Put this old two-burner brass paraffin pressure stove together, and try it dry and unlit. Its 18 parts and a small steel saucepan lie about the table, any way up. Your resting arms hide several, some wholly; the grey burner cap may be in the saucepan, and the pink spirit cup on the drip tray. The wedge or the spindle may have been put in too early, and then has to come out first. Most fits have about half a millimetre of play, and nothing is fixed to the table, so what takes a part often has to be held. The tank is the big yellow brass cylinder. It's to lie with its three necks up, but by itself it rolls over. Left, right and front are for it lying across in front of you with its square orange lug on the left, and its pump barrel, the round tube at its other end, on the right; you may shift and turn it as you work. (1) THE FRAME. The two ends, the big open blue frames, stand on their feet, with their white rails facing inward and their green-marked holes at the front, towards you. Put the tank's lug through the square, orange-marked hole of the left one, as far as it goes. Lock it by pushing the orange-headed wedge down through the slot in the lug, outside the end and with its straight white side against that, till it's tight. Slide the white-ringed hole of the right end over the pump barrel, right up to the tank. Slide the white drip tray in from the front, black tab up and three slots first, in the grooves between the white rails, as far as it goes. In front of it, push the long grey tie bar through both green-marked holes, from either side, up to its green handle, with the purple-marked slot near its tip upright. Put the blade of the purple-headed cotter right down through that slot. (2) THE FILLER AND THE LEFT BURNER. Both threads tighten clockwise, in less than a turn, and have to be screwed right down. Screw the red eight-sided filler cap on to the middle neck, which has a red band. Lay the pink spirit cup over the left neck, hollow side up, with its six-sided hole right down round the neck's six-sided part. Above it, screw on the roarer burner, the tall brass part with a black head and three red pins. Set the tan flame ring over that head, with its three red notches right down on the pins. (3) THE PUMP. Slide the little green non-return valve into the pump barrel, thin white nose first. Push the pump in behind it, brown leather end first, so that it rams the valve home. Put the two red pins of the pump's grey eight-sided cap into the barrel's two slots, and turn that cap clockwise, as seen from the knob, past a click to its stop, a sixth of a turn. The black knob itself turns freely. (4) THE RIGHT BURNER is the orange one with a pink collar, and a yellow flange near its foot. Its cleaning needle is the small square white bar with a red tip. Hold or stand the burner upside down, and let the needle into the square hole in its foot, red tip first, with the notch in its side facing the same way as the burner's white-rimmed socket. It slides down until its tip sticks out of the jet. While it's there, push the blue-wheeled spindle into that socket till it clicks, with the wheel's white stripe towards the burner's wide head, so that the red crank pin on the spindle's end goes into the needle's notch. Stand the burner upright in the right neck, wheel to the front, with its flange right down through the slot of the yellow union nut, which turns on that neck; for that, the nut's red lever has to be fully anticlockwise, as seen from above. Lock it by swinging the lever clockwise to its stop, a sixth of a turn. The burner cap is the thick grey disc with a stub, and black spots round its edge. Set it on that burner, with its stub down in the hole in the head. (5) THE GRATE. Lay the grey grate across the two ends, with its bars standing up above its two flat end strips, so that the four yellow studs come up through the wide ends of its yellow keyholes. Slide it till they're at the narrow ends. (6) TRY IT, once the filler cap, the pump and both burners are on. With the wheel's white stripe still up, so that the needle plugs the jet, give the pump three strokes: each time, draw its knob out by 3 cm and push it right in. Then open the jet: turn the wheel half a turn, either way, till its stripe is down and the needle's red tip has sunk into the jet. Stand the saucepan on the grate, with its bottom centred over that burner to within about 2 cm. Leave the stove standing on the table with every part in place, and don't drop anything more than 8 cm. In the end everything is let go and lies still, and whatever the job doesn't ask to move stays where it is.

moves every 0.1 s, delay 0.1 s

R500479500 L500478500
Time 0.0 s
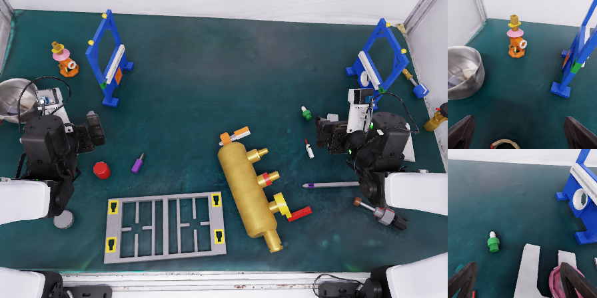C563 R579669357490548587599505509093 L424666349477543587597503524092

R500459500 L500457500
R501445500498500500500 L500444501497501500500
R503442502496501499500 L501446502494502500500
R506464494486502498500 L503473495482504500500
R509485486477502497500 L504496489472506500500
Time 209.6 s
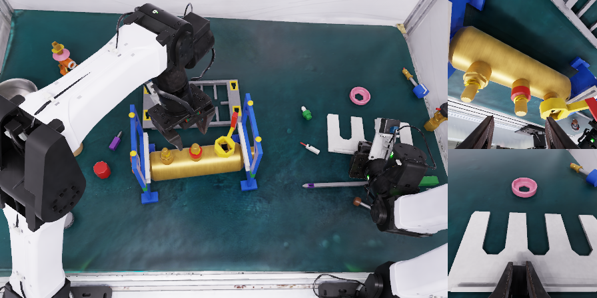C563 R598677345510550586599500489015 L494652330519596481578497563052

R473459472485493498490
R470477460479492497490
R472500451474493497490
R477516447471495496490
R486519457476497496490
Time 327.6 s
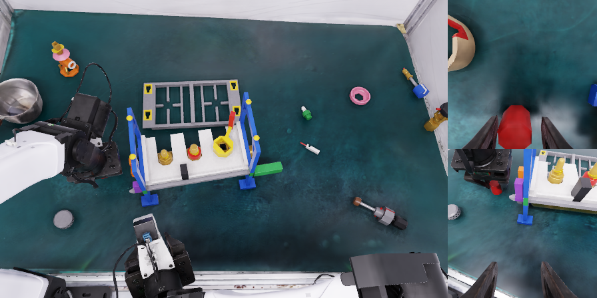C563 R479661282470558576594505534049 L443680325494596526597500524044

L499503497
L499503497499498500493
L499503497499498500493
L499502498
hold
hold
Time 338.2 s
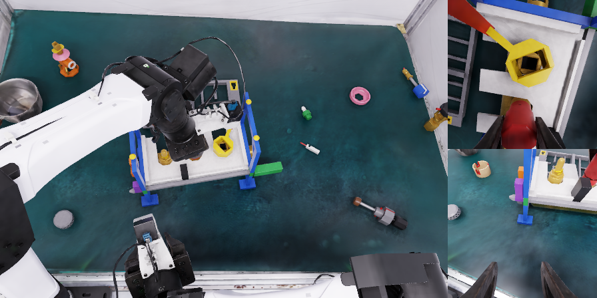C563 R479661282470558576594505534049 L496657328524597509530501404030

L502503498499533499490
L502503498499533499490
L501503498499533499490
L501503497498533499490
L501503497498533498490
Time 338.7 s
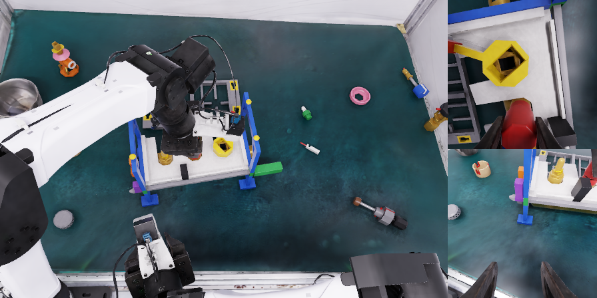C563 R479661282470558576594505534049 L496657328524597499493501400030

L501503498498533498490
L501503497499533498490
L501503497499532498490
L501503497499532498490
L501503497498532498490
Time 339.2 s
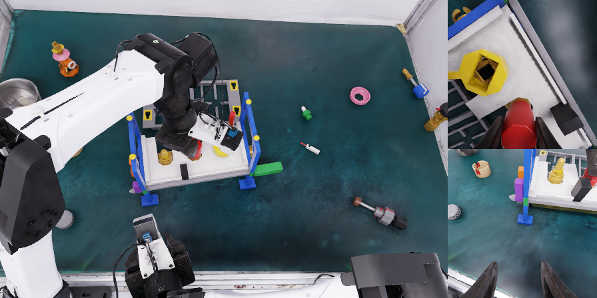C563 R479661282470558576594505534049 L496658328521597490458500409030

L501502498498524498515
L501502498498515497515
L501502498498508497514
L500497496497505497500
L499493495497503497500
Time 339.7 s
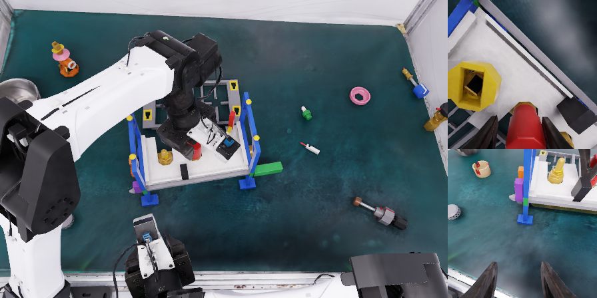C563 R479661282470558576594505534049 L497660329518597486439500421044

L499493495497502497500
L497481497497501498500
L496468498497500498500
L497470499498492499500
L497481495497485500500
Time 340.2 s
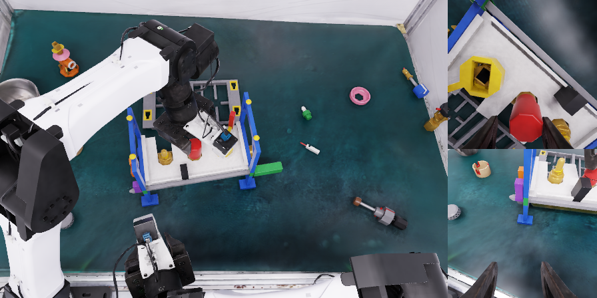C563 R479661282470558576594505534049 L496655331520597486437502422044

L499488493497479501500
L500486494498475501500
L500481495500472500500
L501478496502471499500
L501480497503471499500
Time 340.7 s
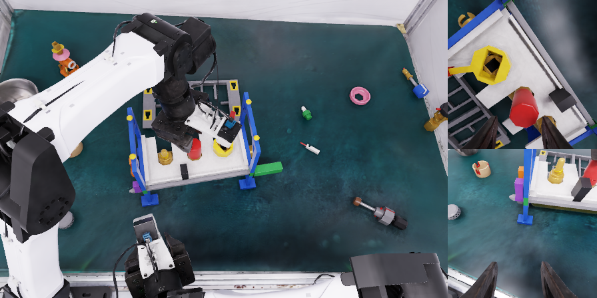C563 R479661282470558576594505534049 L495652330521597487457497410044

L502483499503471499500
L502491500503471499500
L502496500503471498500
L502500500503475498500
L503499502504480497500
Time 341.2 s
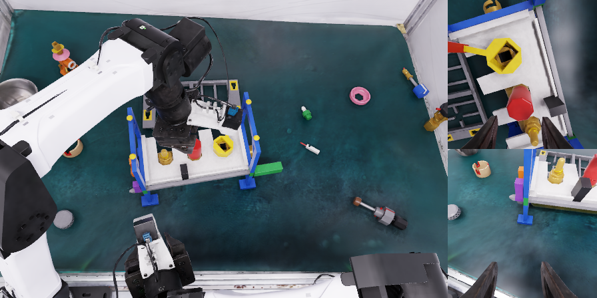C563 R479661282470558576594505534049 L494651329523597494488497401044

L504499503505485497500
L504499503505487497500
L504498502505488497500
L504497502505489497500
L504494503505492498500
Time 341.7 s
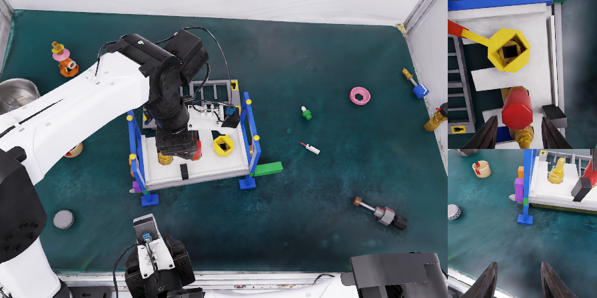C563 R479661282470558576594505534049 L493655328524597497505496400044

L504492503505494498500
L504491503505496498500
L503491502505497498500
L502491501505498499500
L502490500504498499500
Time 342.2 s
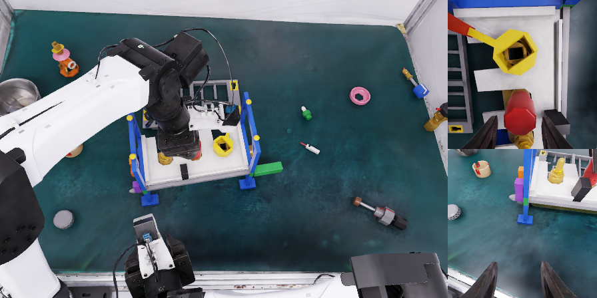C563 R479661282470558576594505534049 L494655329524597499510497401044

L502491501504499499500
L501495501
hold
hold
hold
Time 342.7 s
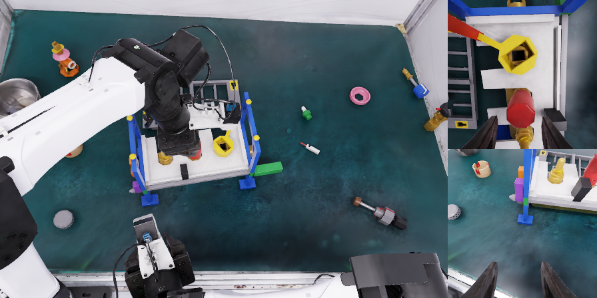C563 R479661282470558576594505534049 L494653329525597503511501401044

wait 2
L502506500
L504510500499501499500
L505512500
L505512501
L505512501
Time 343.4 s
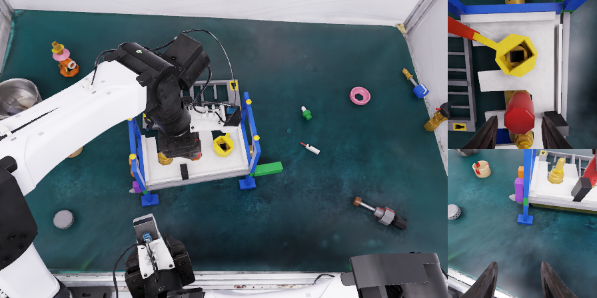C563 R479661282470558576594505534049 L495655329525597503511501401044

L505513501
L505513500
L505512501
L504512500
L503510501
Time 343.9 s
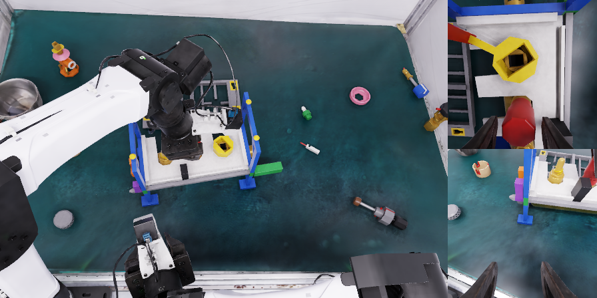C563 R479661282470558576594505534049 L496657329526596505510502401044

L502510500
L502509500
L502509500497500500500
L502509499497500501500
L502508499497500500492
L502505499498500500492
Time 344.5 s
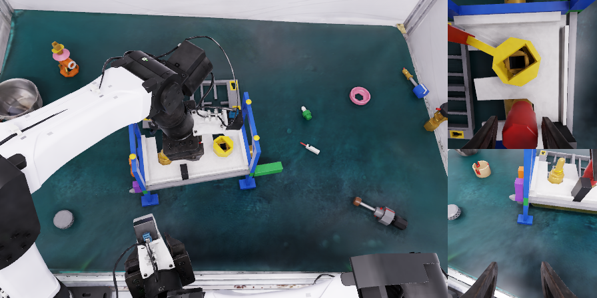C563 R479661282470558576594505534049 L496658329526597504510501401043

L502501499499500499495
hold
hold
hold
L500500500500500500463
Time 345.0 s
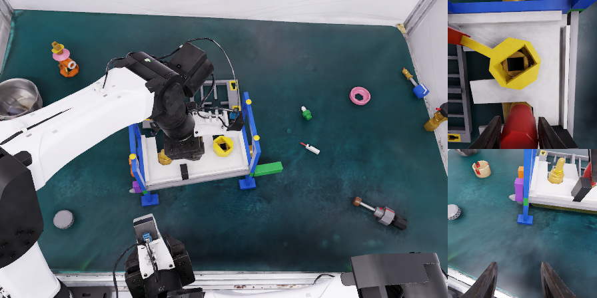C563 R479661282470558576594505534049 L496659329526597503510500401037

L500500500500500500463
L500500501500500500470
L500500501500500500470
L500500501500500500470
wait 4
L500500500500506500490
L500500500500512500490
L500500499500518500490
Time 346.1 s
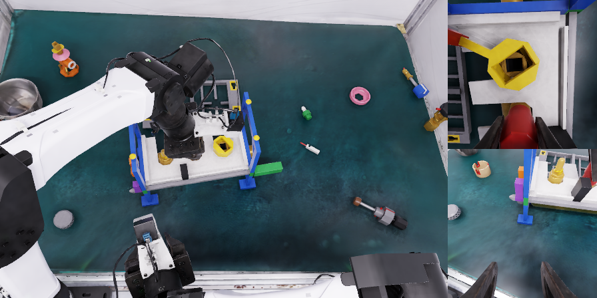C563 R479661282470558576594505534049 L496659329526597502509499400030

L501500498500521500490
L501500498500523499490
L501500498500524499490
L501500498500518499490
L501500498500512499490
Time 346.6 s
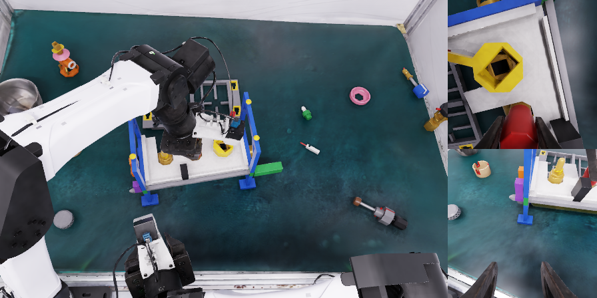C563 R479661282470558576594505534049 L496659328525597496487499401030

L501500498500507499490
L502500498499504499490
L502500499499503499490
L502500499
L502500499
